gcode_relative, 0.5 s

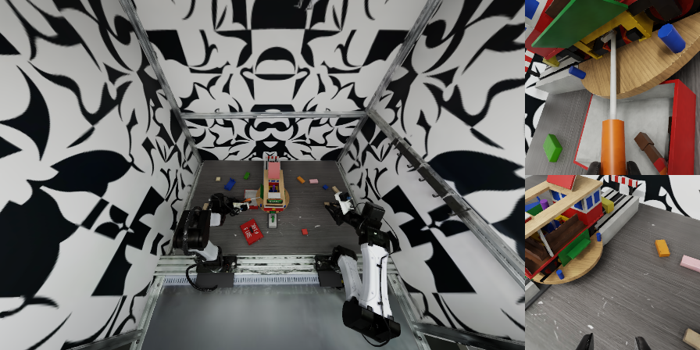R 214 -260 240, 75 48 -45, 53 -85 0, 25. L 329 182 82, 58 -72 -39, -69 -17 -70, 15. Camera -116 79 904, 62 -1 -78, -1 -100 1

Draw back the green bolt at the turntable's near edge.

T1 G91 G1 X0.0 Y0.0 Z0.0 A0.0 B0.0 C0.0 S24.8
T2 G91 G1 X-6.8 Y-20.1 Z-2.6 A0.1 B0.3 C-1.4 S0.0
